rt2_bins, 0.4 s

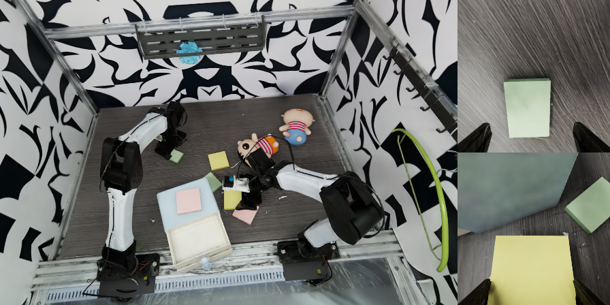R 191 -86 58, -1 60 -80, 100 -7 -6, 74. L 438 170 46, 12 13 -98, 84 -54 3, 78. Camera -170 -38 909, 55 -3 -83, -8 -100 -2

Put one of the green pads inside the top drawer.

0 128 128 129 129 128 128 83 128 128 127 128 129 128 31
